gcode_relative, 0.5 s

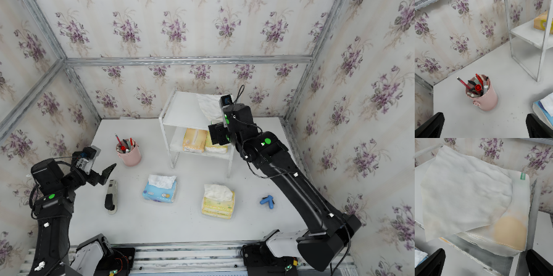R 347 -138 367, 85 17 -50, 26 -96 10, 93. L 293 320 242, 88 -36 -32, -46 -83 -31, 93. Camera -133 -61 870, 64 -2 -77, -2 -100 1

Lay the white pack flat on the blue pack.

T1 G91 G1 X29.1 Y7.6 Z-2.8 A0.6 B0.9 C-14.5 S93.4
T2 G91 G1 X-0.1 Y-0.1 Z-0.3 A0.0 B0.0 C0.0 S93.3
